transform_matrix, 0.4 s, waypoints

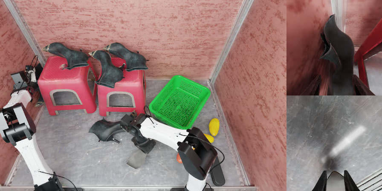R 199 -87 77, 1 -11 -99, -65 -75 8, 27. L 587 570 141, 83 23 -52, 20 -97 -12, 54. Camera -121 -69 891, 63 -1 -78, 0 -100 1
right matrix: 0.756 -0.654 0.010 0.199 -0.649 -0.752 -0.112 -0.087 0.081 0.078 -0.994 0.077; gripper: 0.027
left matrix: 0.528 0.196 0.826 0.587 0.005 -0.974 0.227 0.570 0.849 -0.116 -0.515 0.141; gripper: 0.054

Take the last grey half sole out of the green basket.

right matrix: 0.754 -0.656 0.038 0.199 -0.651 -0.754 -0.092 -0.086 0.089 0.045 -0.995 0.078; gripper: 0.022
left matrix: 0.531 0.193 0.825 0.587 0.014 -0.976 0.219 0.569 0.847 -0.105 -0.521 0.138
